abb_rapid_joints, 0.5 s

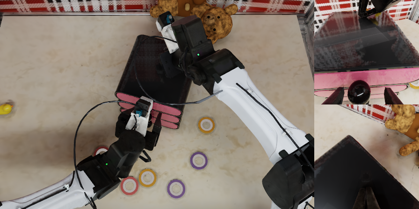R joints 30 114 105 -37 0 0, 477 -32 197, 59 33 -73, 49 -87 0, 0. L joints -51 86 40 22 -27 -10, 323 26 148, 86 -35 -38, -39 -92 -2, 57. Camera 52 12 885, 37 -2 -93, -2 -100 1
T_ROB_R: MoveAbsJ [30.2,114.4,105.0,-36.8,-0.1,0.3], vmax, fine, tool0;
T_ROB_R: g_MoveTo 0.0;
T_ROB_L: MoveAbsJ [-51.0,85.9,39.6,21.9,-26.7,-9.9], vmax, fine, tool0;
T_ROB_L: g_MoveTo 56.6;

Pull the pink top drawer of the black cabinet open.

T_ROB_R: MoveAbsJ [30.2,115.1,104.6,-38.6,0.1,0.5], vmax, fine, tool0;
T_ROB_L: MoveAbsJ [-50.9,85.8,39.9,22.8,-27.1,-9.9], vmax, fine, tool0;
T_ROB_L: g_MoveTo 55.9;
